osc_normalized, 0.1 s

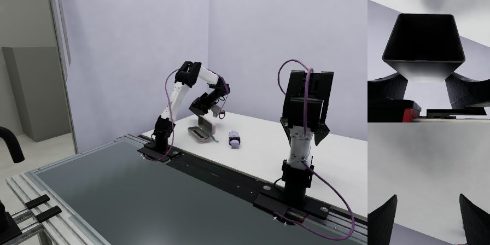R 214 -263 134, 40 21 -89, -66 74 -13, 93. L 433 424 131, 13 76 -64, -95 -10 -31, 75. Camera -708 -440 511, 72 61 -34, 65 -76 0

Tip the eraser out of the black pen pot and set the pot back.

[0.000, 0.000, 0.000, 0.000, 0.000, 0.000, -1.00, -0.027, 0.008, -0.015, -0.079, -0.072, 0.018, 0.28]
